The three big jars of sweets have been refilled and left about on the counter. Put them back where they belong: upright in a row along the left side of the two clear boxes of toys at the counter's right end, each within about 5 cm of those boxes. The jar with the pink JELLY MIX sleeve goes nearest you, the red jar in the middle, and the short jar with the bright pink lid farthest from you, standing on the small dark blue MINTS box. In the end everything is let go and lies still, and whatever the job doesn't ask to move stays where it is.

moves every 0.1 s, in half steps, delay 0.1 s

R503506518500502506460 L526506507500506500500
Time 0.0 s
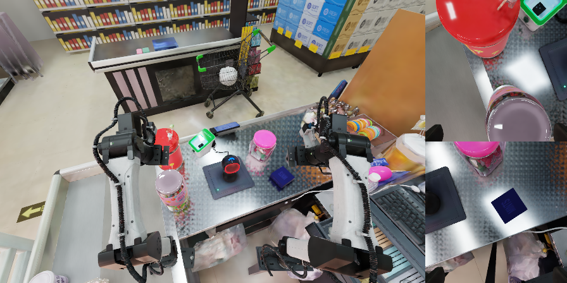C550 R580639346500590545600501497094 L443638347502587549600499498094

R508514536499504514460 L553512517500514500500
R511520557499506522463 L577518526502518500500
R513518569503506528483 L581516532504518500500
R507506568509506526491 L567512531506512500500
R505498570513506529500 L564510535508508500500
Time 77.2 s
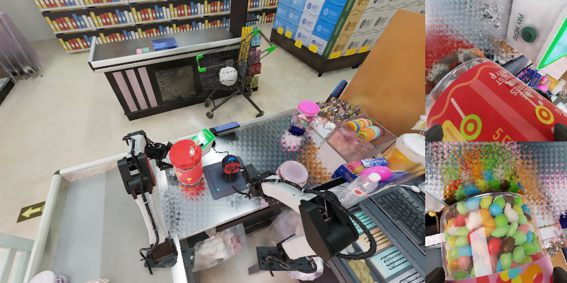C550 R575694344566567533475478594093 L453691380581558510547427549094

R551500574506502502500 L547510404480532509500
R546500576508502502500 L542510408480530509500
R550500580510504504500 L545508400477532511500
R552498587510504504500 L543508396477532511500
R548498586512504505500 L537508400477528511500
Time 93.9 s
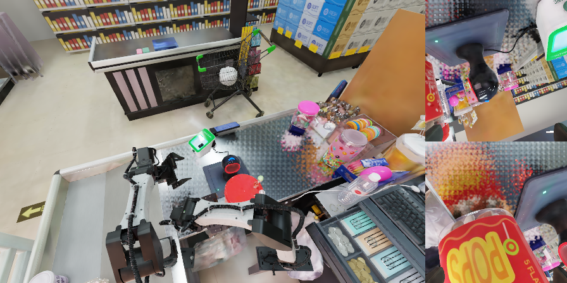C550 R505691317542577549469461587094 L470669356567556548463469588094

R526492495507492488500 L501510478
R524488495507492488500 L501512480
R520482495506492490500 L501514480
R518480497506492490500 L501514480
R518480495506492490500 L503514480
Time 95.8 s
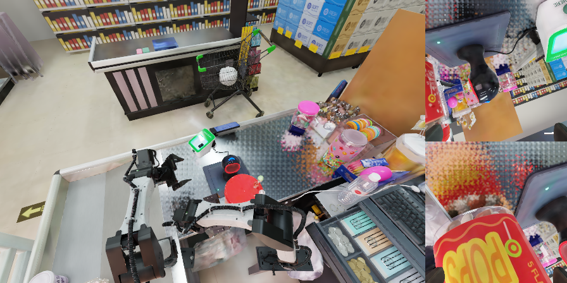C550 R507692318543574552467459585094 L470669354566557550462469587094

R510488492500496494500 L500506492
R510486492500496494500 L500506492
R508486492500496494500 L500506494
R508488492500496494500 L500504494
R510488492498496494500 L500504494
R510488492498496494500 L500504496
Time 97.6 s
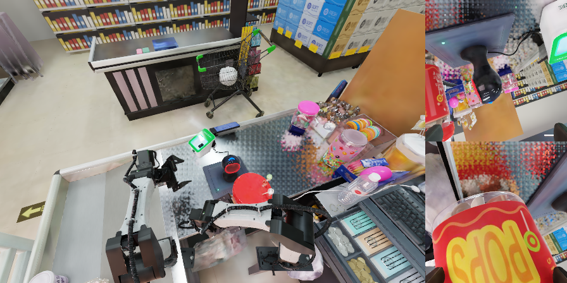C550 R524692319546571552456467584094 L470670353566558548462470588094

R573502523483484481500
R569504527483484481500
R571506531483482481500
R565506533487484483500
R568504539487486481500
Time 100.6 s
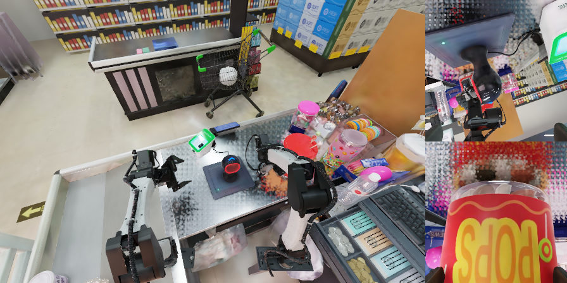C550 R589691377570566526464501593094 L470670353566558548462470588094

R546506594518510505500
R554508593520512505500
R558510591520512507500
R554512587518512507500
R560512587520512507500
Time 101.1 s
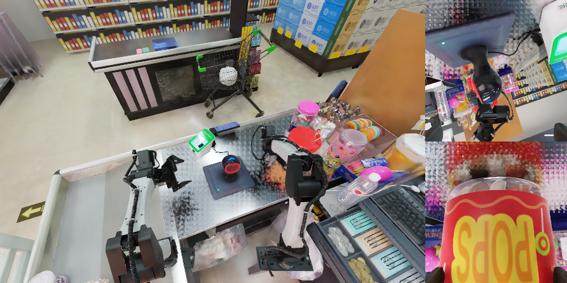C550 R599690390572565524473495596094 L470670353566558548462470588094

R564514585522514507500
R558516577520512509500
R564518579522512509500
R570520577522514509500
R565522573522512509500
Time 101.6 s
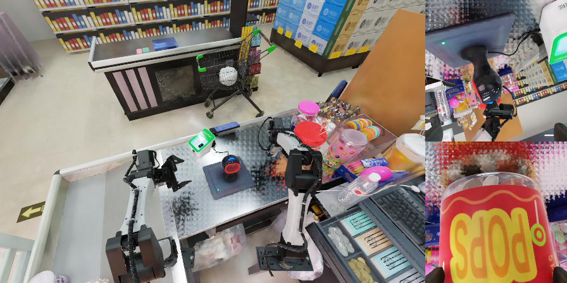C550 R608689400573564523479488597094 L470670353566558548462470588094

R573524572524512509500
R577524570526512509500
R571522567526512509500
R579524570530512509500
R581526566530510509500
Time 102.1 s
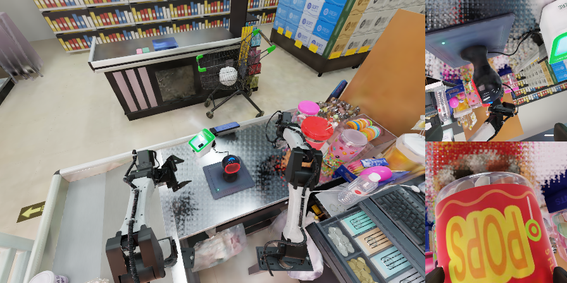C550 R619688410574563524487479597094 L470670353566558548462470588094

R575528562530508509500
R573528558530508507500
R570528553528506507500
R564528553528506507500
R558528549526504507500
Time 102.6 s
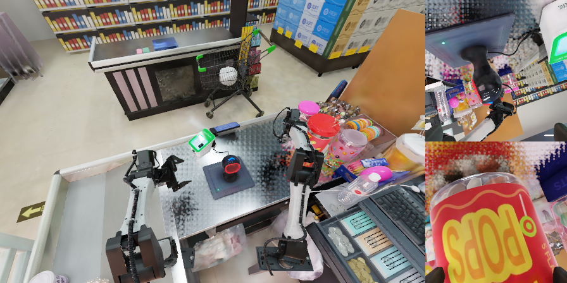C550 R630688416574562526492469595094 L470670353566558548462470588094

R544528540522502507500
R540530536522502507500
R538530536520500505500
R542530536522502505500
R544530538522502505500
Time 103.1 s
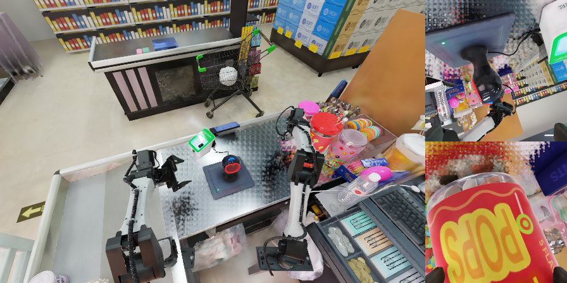C550 R634688419574561528494465594094 L470670353566558548462470588094

R546530538522502505500
R546530536522502505500
R539530532520500505500
R533530530518500505500
R531530527518500505500
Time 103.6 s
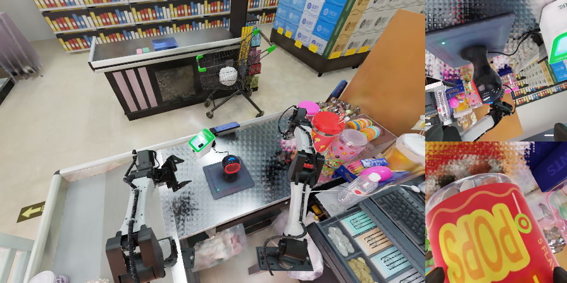C550 R637688421574561529495462592094 L470670353566558548462470588094

R531530527518500505500
R531530527518500505500
R531530527518500505500
R531530527518500505500
R529528527516500505500
R521522523514500503500
R509508518510500500500
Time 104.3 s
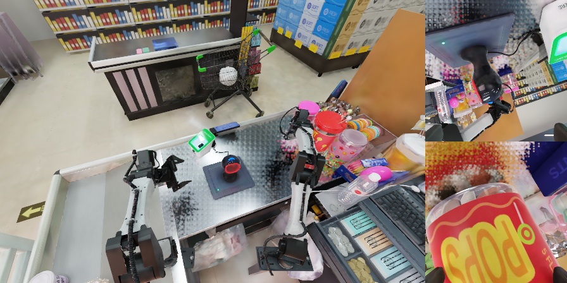C550 R640692422572562531496459591094 L470670353566558548462470588094

R501494514510500498500
R497490512508500496500
R499490512508500496500
R499490512508500498500
R499490512508500498500
R497490512508500496500
R499490512508500496500
R499490512508500496500
R499490512508500496500
R497490512508500498500
R499490512508500498500
R497490512508500498500
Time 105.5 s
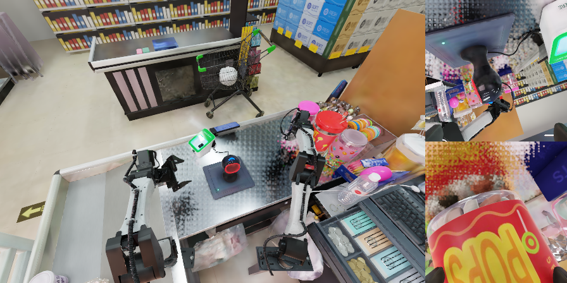C550 R641693423572562532496458591094 L470670353566558548462470588094

R497490512508500498500
R482480505508500498500
R466470498508500498500
R447454487508500498500
R431410483510500494500
R421362484518502491500
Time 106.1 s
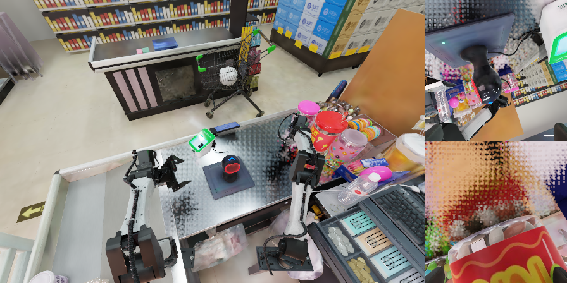C550 R638703417569567526499465594094 L470670353566558548462470588094

R434354503525500489500
R424358498523500489500
R423374486517502489500
R413386470510504490500
R429400477510502490500
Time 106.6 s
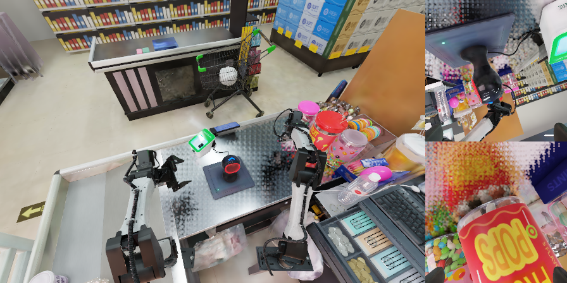C550 R628690416570564531498458591094 L470670353566558548462470588094

R451414482508502490500
R473428485506504492500
R485438485504504492500
R487440485504504492500
R487440485504502492500
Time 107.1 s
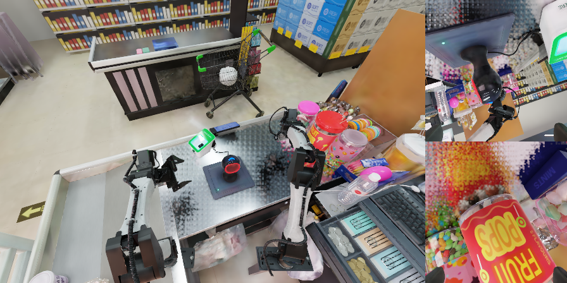C550 R622686415570563533497456590094 L470670353566558548462470588094

R487438487504502492500
R485440487502502492500
R485438487504502492500
R485438487504502492500
R487436487504502490500
R487438487504502490500
R487438487504502492500
R487438487504502492500
R484436489504502492500
R484436489504502492500
R484436489504502492500
R486436489504502492500
R486436489504502492500
R486438491506502492500
R486438495506500492500
R486438495506500492500
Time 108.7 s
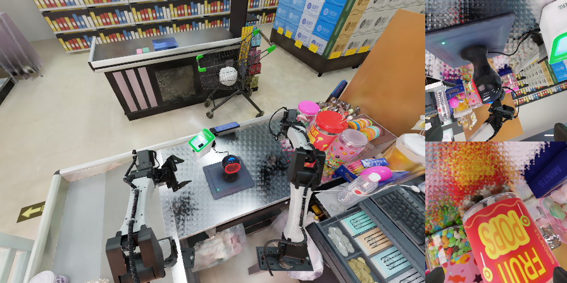C550 R622686414571563531498458591094 L470670353566558548462470588094

R484442495506500494500
R484442495506500494500
R484442495506500494500
R484442495506500494500
R484442497506500494500
R486448499506500494500
R490464502506500496500
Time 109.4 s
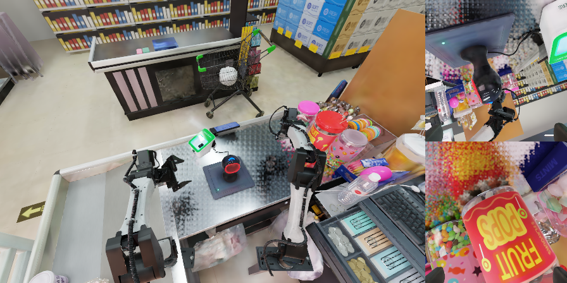C550 R621682414572562531498457590094 L470670353566558548462470588094

R494480502
R496488500
R496488502
R496488500
R496488502
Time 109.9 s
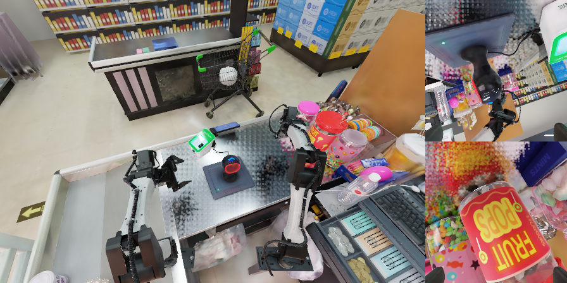C550 R621680414572561532498456590094 L470670353566558548462470588094

R496488502
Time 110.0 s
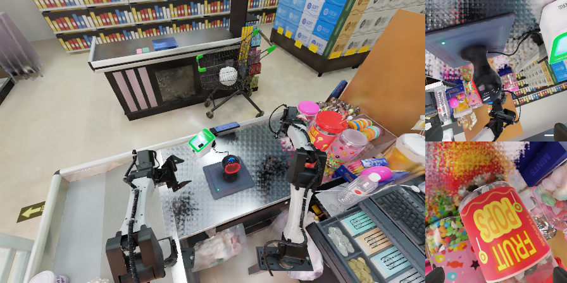C550 R621680414572561532498456590094 L470670353566558548462470588094

done
